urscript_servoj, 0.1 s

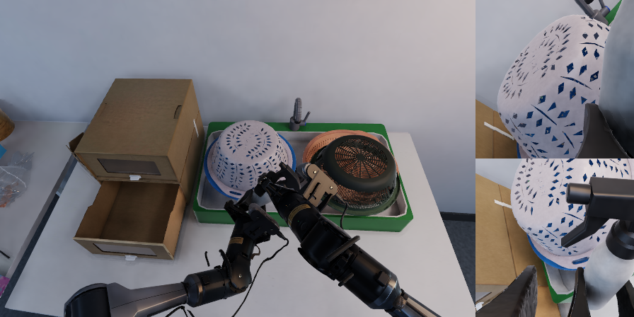R joints 52 80 -89 -33 56 95, 320 -32 341, 75 27 -60, -26 -72 -64, 100. L joints -63 92 -54 -73 -53 101, 356 29 237, 97 -16 -19, -24 -66 -71, 40. Camera -6 -2 889, 60 11 -79, 9 -99 -6
servoj([0.9113, 1.3879, -1.5544, -0.5754, 0.9774, 1.6663]) # right
rq_move(0) # right
servoj([-1.1008, 1.6055, -0.9391, -1.2811, -0.9211, 1.7636]) # left
rq_move(152) # left

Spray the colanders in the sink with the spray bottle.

servoj([-1.1048, 1.6110, -0.9374, -1.2619, -0.9374, 1.7496]) # left
rq_move(168) # left
